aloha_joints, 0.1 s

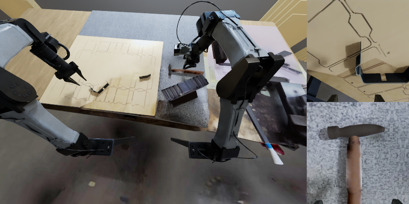R joints 8 142 138 -77 -14 -77, 503 -199 95, 12 27 -96, 99 -9 10, 73. L joints 20 123 109 -90 8 -30, 345 406 106, -18 -22 -96, 77 -64 0, 41. Camera 77 -17 539, 33 2 -94, 3 -100 -1
[0.342, 2.150, 1.906, -1.577, 0.147, -0.526, 0.44, 0.140, 2.473, 2.415, -1.350, -0.250, -1.340, 0.79]

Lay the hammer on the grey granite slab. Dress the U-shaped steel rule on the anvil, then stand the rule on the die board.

[0.339, 2.154, 1.927, -1.602, 0.146, -0.529, 0.45, 0.140, 2.477, 2.435, -1.351, -0.230, -1.343, 0.80]
